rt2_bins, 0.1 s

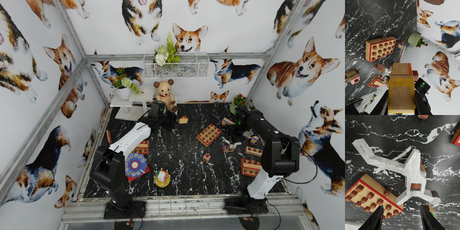R 338 -298 107, 8 11 -99, -100 0 -8, 52. L 391 15 235, 41 -76 -51, 59 -21 78, 31. Camera -130 71 884, 65 -2 -76, -3 -100 0

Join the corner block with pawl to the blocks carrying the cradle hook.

0 128 128 128 128 128 128 112 128 128 128 128 128 128 255
